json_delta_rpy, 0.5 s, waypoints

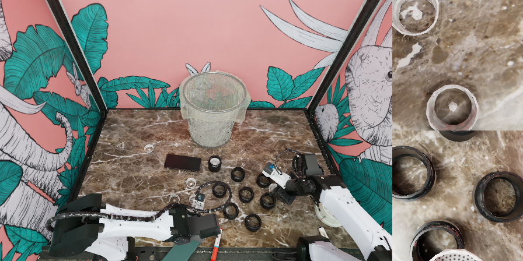R 226 -237 99, 35 32 -88, 76 -65 6, 43. L 108 71 58, 40 -15 -91, -33 -94 1, 60. Camera -141 64 890, 64 0 -77, 1 -100 0

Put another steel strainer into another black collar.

{"right": {"position": {"x": -15.0, "y": -0.2, "z": -12.0}, "rotation": {"roll": -0.1, "pitch": 4.1, "yaw": -0.1}, "grip": 0.00}, "left": {"position": {"x": 0.6, "y": 5.9, "z": -2.1}, "rotation": {"roll": 0.8, "pitch": 0.6, "yaw": 2.5}}}
